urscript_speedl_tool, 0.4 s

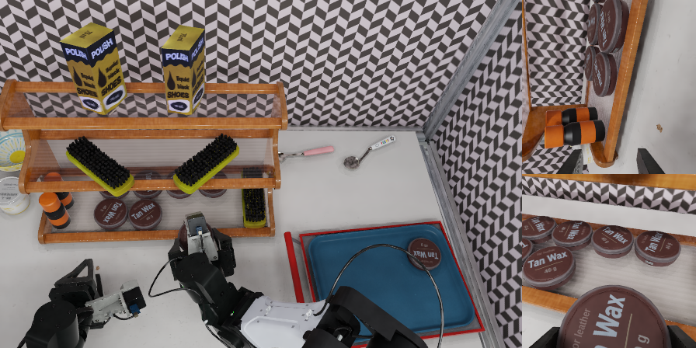R -58 810 381, -27 41 87, 95 -2 31, 72. L -249 819 309, -1 36 93, 18 92 -35, 39. Camera 895, 7 83 56, 100 -9 0

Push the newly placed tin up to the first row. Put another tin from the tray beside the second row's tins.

speedl(in_tool([-0.014, -0.023, 0.030, 0.03, 0.02, 0.00]), a=5) # right
rq_move(73) # right
speedl(in_tool([0.000, 0.000, 0.000, 0.00, 0.00, 0.00]), a=5) # left
rq_move(145) # left
